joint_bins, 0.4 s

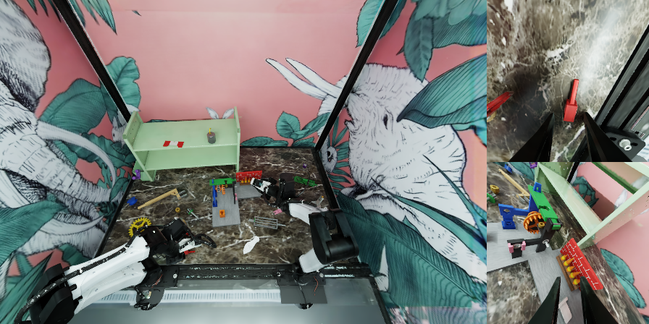R joints 11 89 38 26 -36 -48, 378 -128 130, 60 71 -37, 77 -40 50, 25. L joints -44 52 22 -53 3 27, 85 206 15, 3 -13 -99, -94 -33 1, 40. Camera -106 -46 891, 63 -2 -77, -1 -100 2

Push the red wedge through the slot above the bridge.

128 128 128 128 128 128 71 128 128 128 127 128 128 96
